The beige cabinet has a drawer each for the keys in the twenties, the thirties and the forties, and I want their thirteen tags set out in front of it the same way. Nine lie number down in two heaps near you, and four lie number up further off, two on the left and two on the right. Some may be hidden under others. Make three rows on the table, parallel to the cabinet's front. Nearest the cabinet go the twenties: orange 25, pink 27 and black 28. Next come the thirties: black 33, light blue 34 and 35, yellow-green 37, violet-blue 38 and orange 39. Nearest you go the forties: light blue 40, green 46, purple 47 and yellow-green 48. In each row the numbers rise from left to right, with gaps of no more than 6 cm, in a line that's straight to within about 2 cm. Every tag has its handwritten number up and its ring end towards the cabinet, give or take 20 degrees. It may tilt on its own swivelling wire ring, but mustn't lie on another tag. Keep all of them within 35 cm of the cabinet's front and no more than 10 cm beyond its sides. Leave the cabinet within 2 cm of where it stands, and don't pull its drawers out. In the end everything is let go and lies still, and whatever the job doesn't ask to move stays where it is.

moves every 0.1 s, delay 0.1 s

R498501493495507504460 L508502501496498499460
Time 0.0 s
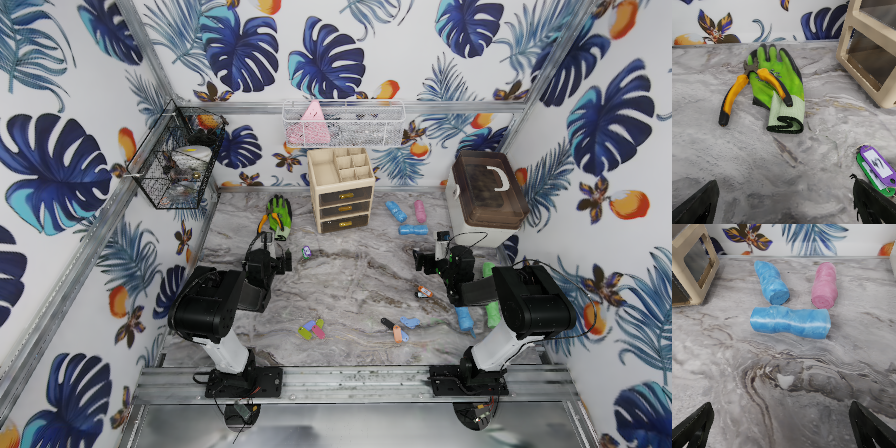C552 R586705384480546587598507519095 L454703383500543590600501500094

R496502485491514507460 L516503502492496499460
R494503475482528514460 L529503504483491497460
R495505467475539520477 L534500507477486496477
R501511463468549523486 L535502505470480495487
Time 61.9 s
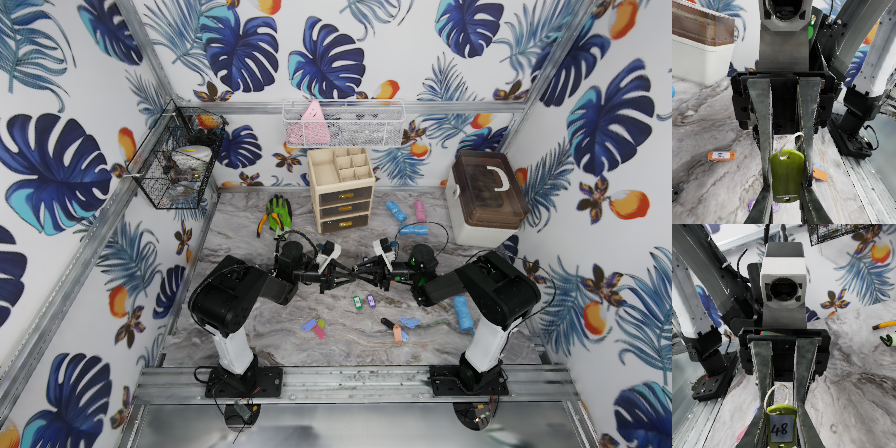C552 R519678347400501499499528596021 L521682346600509497500469405020

R500500500500500500493
R499499500500500500494
R500499500500500500504
hold
L500499499500500500514
L499499500500500500513
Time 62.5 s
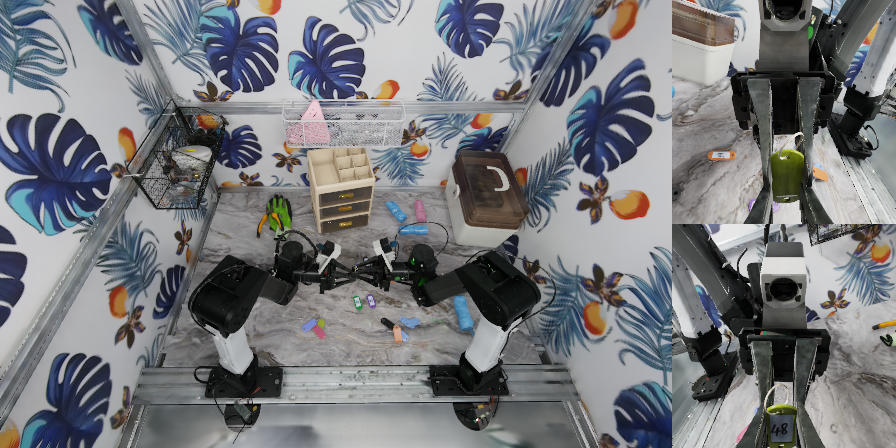C552 R519678347400501499499528596021 L521682346600509497500469405024

R509502500498502498500 L489499500501501501509
R518503500497504495500 L480499500502502502500
R525511500492509486500 L476500496505505506500
R530521499487515478500 L476499493508507508500
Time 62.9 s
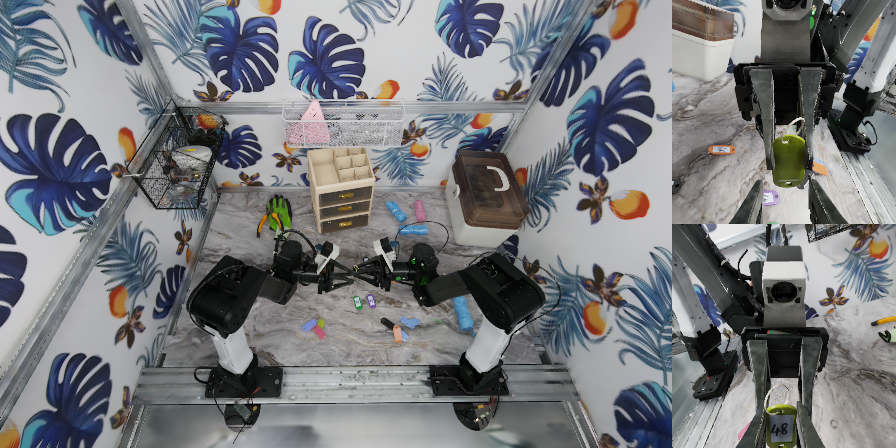C552 R522677347400505502503529595021 L517684347599512497501469405032

R531535498479521468500 L481501487510511512500
R533552498472526459500 L483506484510513514500
R535564498465530452500 L479515477511516521500
R536566497463533449500 L475521469513519526500
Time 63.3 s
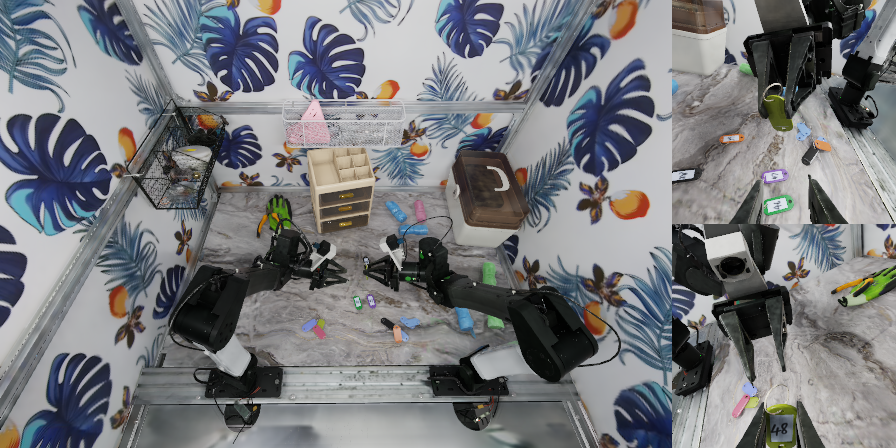C552 R529681349409536523536537586021 L514683346596525490494483402032

R539565494463534447500 L470526463519524536500
R544563493464536446500 L466530457525529544500
R548561494465538445500 L462534453527533550500
R551562493465539445500 L461536449527534553500
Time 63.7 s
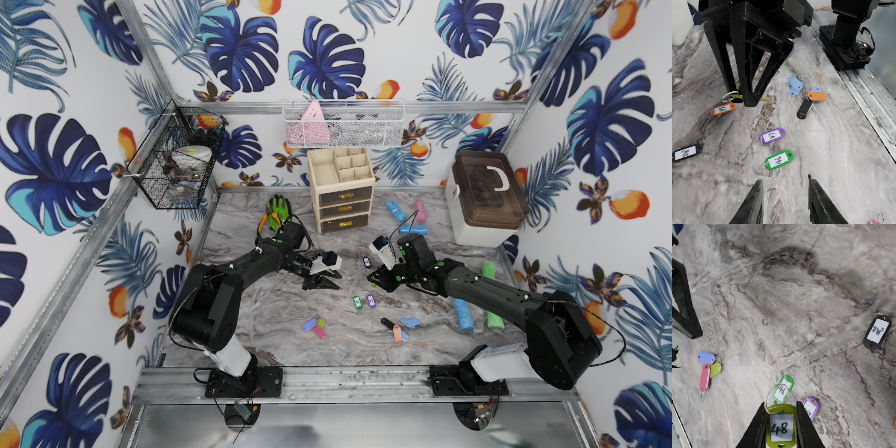C552 R535695350447581527575530558021 L509689339578560480474501403032

R550560490470535452500 L458533455529533553500
R547554488475531458500 L457528464531531551500
R538544488484522472500 L457528472531528548500
R525535491491514484500 L455531477531525547500
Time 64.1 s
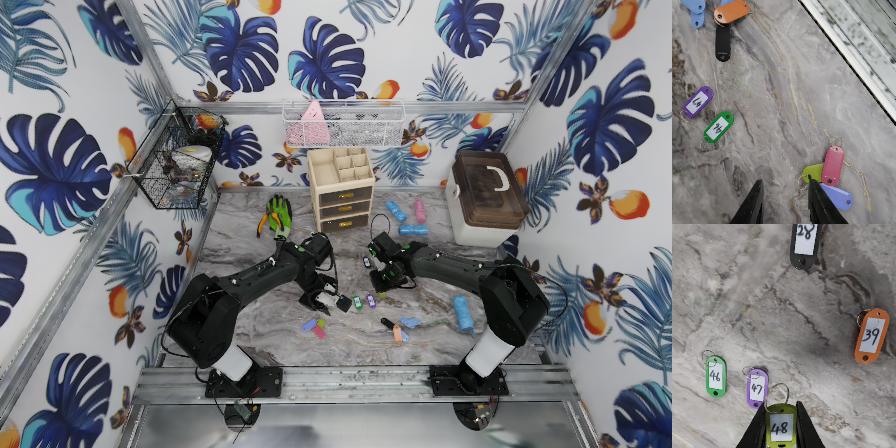C552 R545712350492599512596504529021 L504699324532593483438508422032

R516525494496508492500 L459533485522515535500
R511523495497505495500 L466531495515507524500
R509520495497504497500 L477518505509499512500
R507516495498503497500 L488508507506498506500
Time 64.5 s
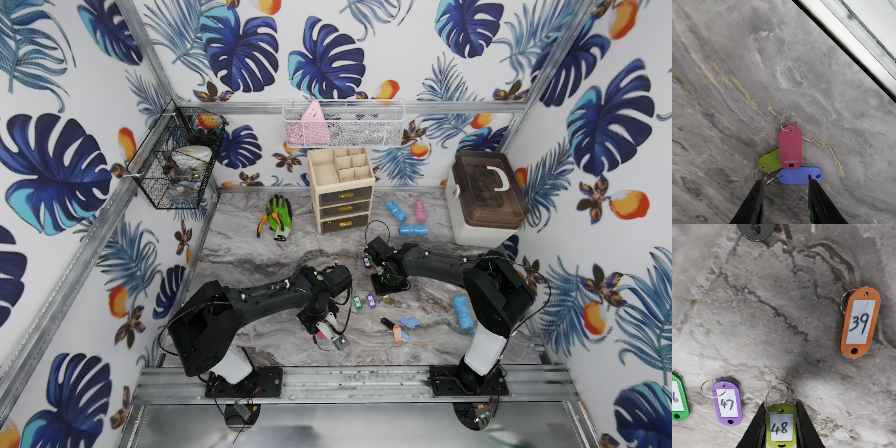C552 R547717349498599511597499525021 L495709318502600497424500435032

R507511495498503498500 L493502505503497503500
R506510495498503498500 L494501501501497503500
R506510494497503498500 L493501499500497503500
R507510494497503498500 L493501498500497503500
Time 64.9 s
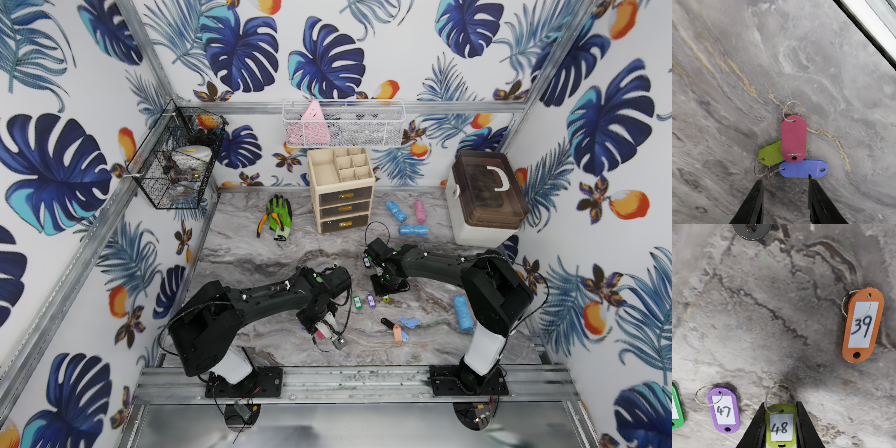C552 R547717349498599511597499524021 L495709320502600501424502434032

R506509495497502498500 L493501497499498503500
R504506497 L494501497
R502503499 L495501497
L496500497
